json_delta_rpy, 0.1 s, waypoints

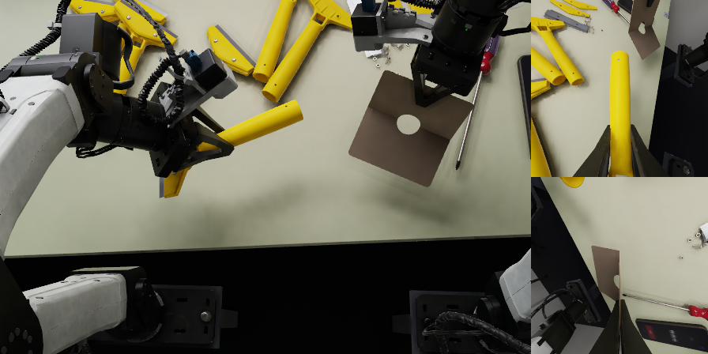R 264 -133 119, -30 20 -93, 87 -33 -36, 1. L 216 119 97, 6 -72 -69, -87 -37 31, 23. Camera -4 -1 697, 27 10 -96, 3 -100 -9

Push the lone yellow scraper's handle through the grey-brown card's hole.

{"right": {"position": {"x": 0.0, "y": -0.1, "z": 0.3}, "rotation": {"roll": 0.0, "pitch": 0.3, "yaw": 0.3}, "grip": 0.00}, "left": {"position": {"x": 4.0, "y": 0.8, "z": 0.8}, "rotation": {"roll": -0.2, "pitch": -1.2, "yaw": -0.4}, "grip": 0.00}}
